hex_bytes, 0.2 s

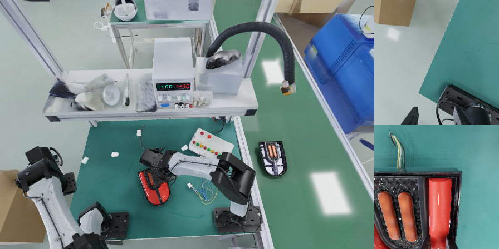R -100 888 272, -17 98 7, 91 13 39, 17. L -451 765 182, -29 96 -1, 87 26 43, 39. Camera 945, 1 85 53, 100 -1 0

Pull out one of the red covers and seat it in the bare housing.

8267DA75286184D7FFFFF80080080080980580094A
